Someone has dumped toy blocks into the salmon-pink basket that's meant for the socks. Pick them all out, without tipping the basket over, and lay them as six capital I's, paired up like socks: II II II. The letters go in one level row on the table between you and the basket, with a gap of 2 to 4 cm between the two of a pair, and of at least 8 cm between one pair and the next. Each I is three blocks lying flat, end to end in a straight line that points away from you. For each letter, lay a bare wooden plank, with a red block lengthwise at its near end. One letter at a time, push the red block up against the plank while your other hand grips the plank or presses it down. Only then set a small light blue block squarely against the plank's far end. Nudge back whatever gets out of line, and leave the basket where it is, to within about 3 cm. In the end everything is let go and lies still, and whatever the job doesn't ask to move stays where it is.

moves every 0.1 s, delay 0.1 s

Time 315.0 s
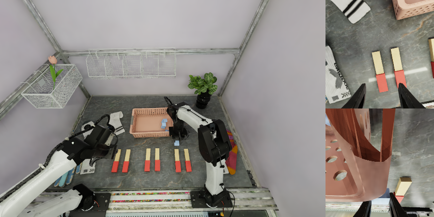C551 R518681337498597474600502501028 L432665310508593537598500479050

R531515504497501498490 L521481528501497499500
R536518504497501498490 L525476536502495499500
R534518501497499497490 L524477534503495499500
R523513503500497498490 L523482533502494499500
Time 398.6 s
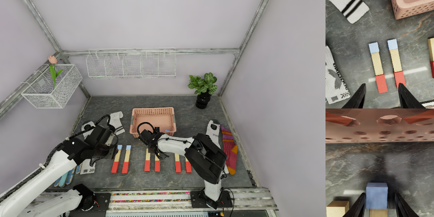C551 R488693333499594534600501499045 L433665310508593537598500478050

R496495509504501502500
R496487508504501502500
R495478507504501502500
R495470506504501502500 L506495504499504500500
R493462507505501503500 L512491508498508500500
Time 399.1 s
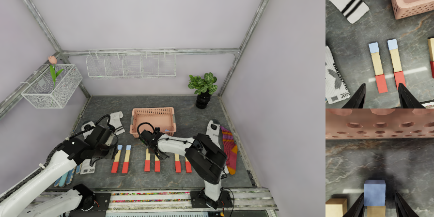C551 R489693332501594533600500499045 L433665310508593537598500478050

R494458509506501504500 L521485514497515500500
R498458509506501504500 L528482518495520500500
R513464512505501503507 L530483517494523499500
R526470516505501503507 L531485516494525499500
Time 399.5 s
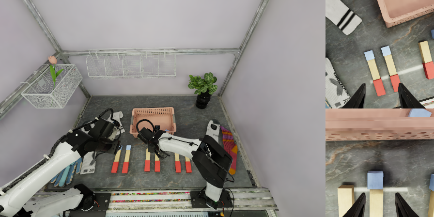C551 R489684330500594533600501499047 L438660316513593535594499467050

R526477518505501503500 L524491509494521499500
R534486518505500502500 L522494507495520499500
R535492516504499501500 L521495506495519499500
R539493516505498501500 L523494508495519499500
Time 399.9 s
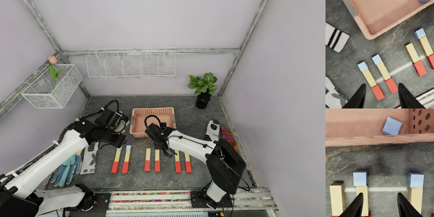C551 R500680332500594533600501497052 L444656321521593529586497450050

R526490518506498502500 L518495506495515499500
R524490517508497503500 L518497506495515498500
R527493516508497503500 L519497506495516498500
R536497514508497503500 L523496509496518497500
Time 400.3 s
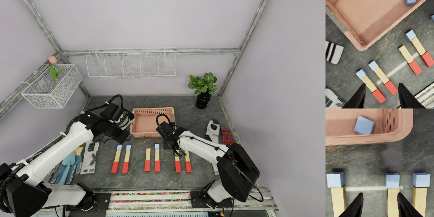C551 R512680332501595532600501496052 L449654325526594524578495438050

R526493517508498502500 L518498506496515498500
R523494516509497502500 L520499507496516497500
R525495514509497502500 L524500509496519496500
R526497511509497502500 L524500510496518496500
